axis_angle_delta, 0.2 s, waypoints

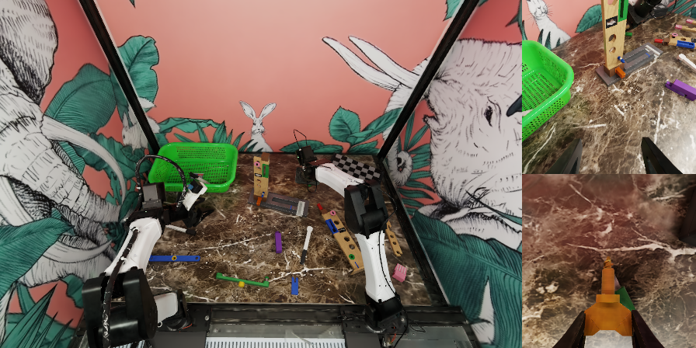R 547 -153 51, 52 -8 -85, -14 -99 1, 39. L 315 243 181, 55 -65 -52, -77 -64 -1, 55. Camera -122 54 879, 64 0 -77, 1 -100 1

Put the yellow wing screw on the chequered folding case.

right position: -2.9 -2.4 4.9; rotation: 0.19 0.03 0.98 12.7; gripper: 0.0
left position: 0.0 0.0 0.0; rotation: -0.77 -0.24 -0.59 0.1; gripper: 5.6
